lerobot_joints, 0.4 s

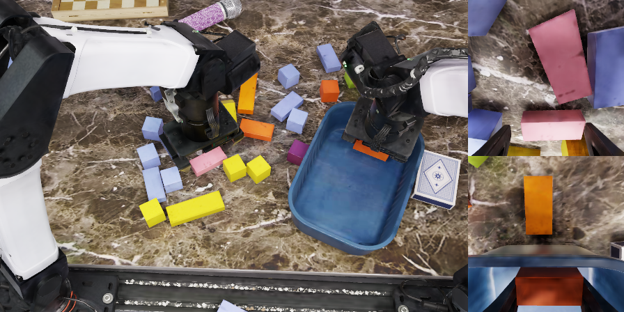R joints 30 89 50 -40 14 52, 270 -196 40, 26 -12 -96, -40 -91 0, 59. L joints -41 106 68 -53 -1 -76, 238 91 28, -1 1 -100, 56 -83 -1, 73. Camera -147 20 702, 50 3 -87, 5 -100 0
{"right_j1.pos": 30.2, "right_j2.pos": 89.3, "right_j3.pos": 50.0, "right_j4.pos": -40.1, "right_j5.pos": 13.8, "right_j6.pos": 51.6, "right_grip.pos": 63, "left_j1.pos": -41.4, "left_j2.pos": 106.0, "left_j3.pos": 68.5, "left_j4.pos": -52.9, "left_j5.pos": -0.7, "left_j6.pos": -76.2, "left_grip.pos": 78}

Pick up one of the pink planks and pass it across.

{"right_j1.pos": 30.2, "right_j2.pos": 90.6, "right_j3.pos": 49.2, "right_j4.pos": -37.4, "right_j5.pos": 13.6, "right_j6.pos": 51.7, "right_grip.pos": 50, "left_j1.pos": -41.5, "left_j2.pos": 107.3, "left_j3.pos": 67.7, "left_j4.pos": -50.3, "left_j5.pos": -0.7, "left_j6.pos": -75.7, "left_grip.pos": 79}
